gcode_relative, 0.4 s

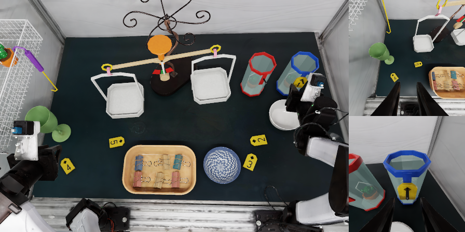R 432 -379 116, 94 -12 -31, -12 -99 -1, 48. L 167 366 279, 71 -1 -71, -1 -100 0, 30. Camera 9 0 876, 39 7 -92, 2 -100 -7

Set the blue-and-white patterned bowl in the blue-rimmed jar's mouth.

T1 G91 G1 X-44.1 Y14.8 Z6.4 A2.5 B2.4 C-1.0 S41.8
T2 G91 G1 X0.2 Y0.4 Z0.3 A0.0 B0.0 C0.0 S30.2
